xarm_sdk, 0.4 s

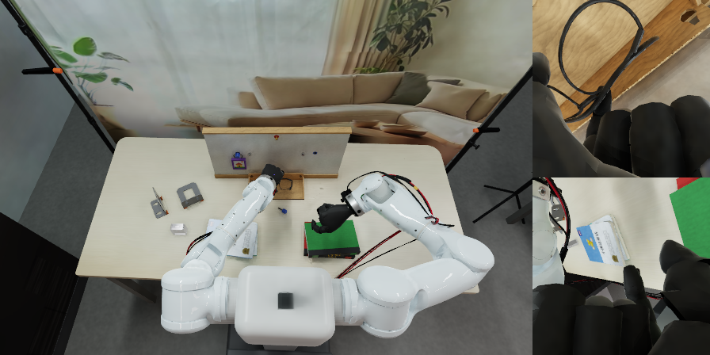R 337 -140 190, 17 21 -96, 37 -92 -14, 31, tips -9 -133 192, -6 -170 191, -20 -127 109, -5 -129 101, 11 -124 92. L 568 25 63, 7 -18 -98, 100 1 7, 45, tips -33 107 193, -32 161 188, -34 122 110, -15 126 104, -3 128 97. Camera -146 24 1277, 52 2 -85, 1 -100 -2
right.set_servo_cartesian([337.3, -140.2, 189.6, -172.0, -13.4, 20.2])
right.set_gripper_position(272)
right.move_thumb(-8.5, -133.1, 191.6)
right.move_index(-6.1, -170.0, 190.7)
right.move_middle(-19.8, -127.1, 109.4)
right.move_ring(-4.9, -129.0, 100.9)
right.move_little(11.0, -124.2, 92.3)
left.set_servo_cartesian([567.8, 25.1, 62.6, 175.7, 10.4, 90.0])
left.set_gripper_position(399)
left.move_thumb(-32.8, 106.9, 192.8)
left.move_index(-31.7, 161.4, 188.5)
left.move_middle(-33.6, 122.4, 109.9)
left.move_ring(-14.8, 125.9, 104.3)
left.move_little(-2.9, 128.4, 97.2)

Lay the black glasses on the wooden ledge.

right.set_servo_cartesian([337.1, -140.2, 189.4, -172.0, -13.5, 20.2])
right.set_gripper_position(306)
right.move_thumb(-8.2, -133.3, 191.4)
right.move_index(-5.9, -169.7, 190.5)
left.set_servo_cartesian([568.3, 23.6, 47.1, 175.8, 10.3, 90.0])
left.set_gripper_position(238)
left.move_index(-31.9, 161.6, 188.6)
